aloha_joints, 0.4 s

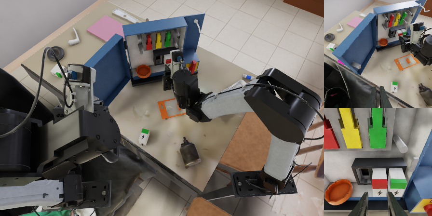R joints 45 114 52 47 33 9, 420 -21 115, 96 18 -21, 19 -98 -1, 30. L joints -78 54 73 -80 -50 -55, 161 175 302, 81 -15 -57, -17 -99 2, 7. Camera -60 53 693, 46 -5 -88, -6 -100 2
[-1.363, 0.938, 1.268, -1.391, -0.866, -0.958, 0.08, 0.786, 1.984, 0.904, 0.822, 0.582, 0.153, 0.33]

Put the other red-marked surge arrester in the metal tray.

[-1.363, 0.938, 1.268, -1.391, -0.866, -0.958, 0.07, 0.771, 2.025, 0.941, 0.803, 0.567, 0.151, 0.32]
